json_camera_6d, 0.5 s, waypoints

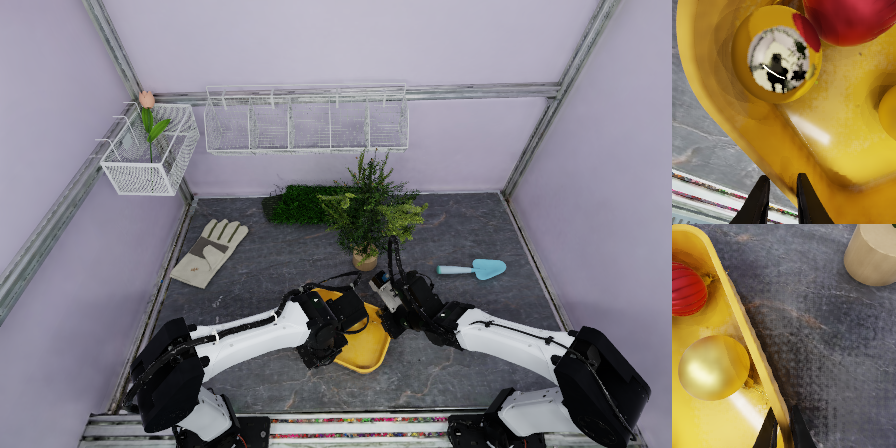R 116 230 868, -46 17 87, 76 -44 49, 11. L -29 307 796, 3 58 81, 84 -46 29, 20. Camera 879, -1 -64 -77
{"right": {"position": [0.116, 0.230, 0.868], "rotation": [-0.460, -0.885, -0.076, 0.757, -0.436, 0.487], "gripper": 0.011}, "left": {"position": [-0.029, 0.307, 0.796], "rotation": [-0.545, -0.674, 0.499, 0.838, -0.459, 0.295], "gripper": 0.020}}

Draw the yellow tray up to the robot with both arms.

{"right": {"position": [0.124, 0.236, 0.851], "rotation": [-0.663, -0.695, -0.279, 0.382, -0.634, 0.672], "gripper": 0.006}, "left": {"position": [0.025, 0.355, 0.758], "rotation": [-0.636, -0.590, 0.498, 0.772, -0.484, 0.412], "gripper": 0.040}}
